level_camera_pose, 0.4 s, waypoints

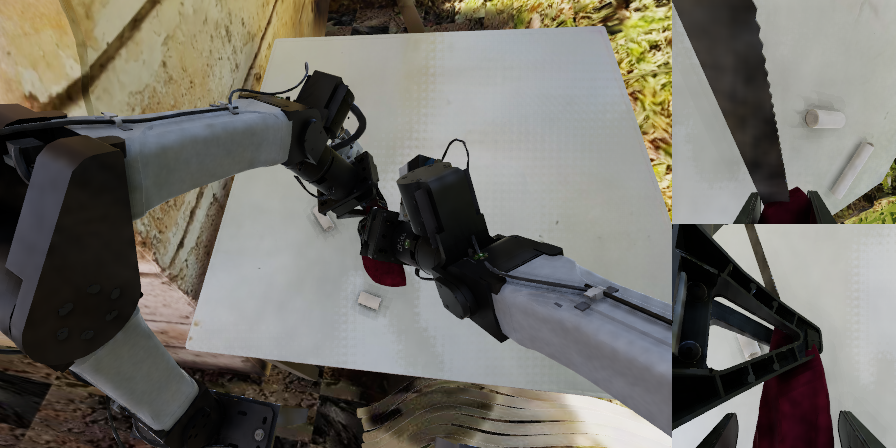R 27 466 245, -40 71 58, 88 48 2, 60. L 22 475 294, 56 83 -1, 82 -56 10, 28. Camera 550, -8 87 49, 100 9 0
R507617311460571558588548502060 L505619324556583499582444510028

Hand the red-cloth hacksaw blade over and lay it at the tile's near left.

R510603304461572558588547501060 L505619323556583499582444511000
